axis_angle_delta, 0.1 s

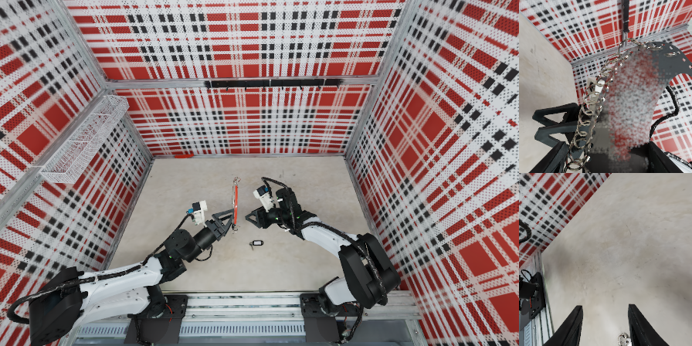R 283 -30 149, 27 84 -46, 68 -51 -53, 44. L 232 31 248, 69 -72 6, -26 -17 95, 71. Camera -121 -71 894, 64 1 -77, 0 -100 -2

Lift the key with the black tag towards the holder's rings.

right position: -1.7 -0.5 -3.7; rotation: -0.70 -0.33 0.63 15.2; gripper: 4.4
left position: -0.1 0.2 -0.4; rotation: -0.27 -0.69 0.67 1.1; gripper: 4.0
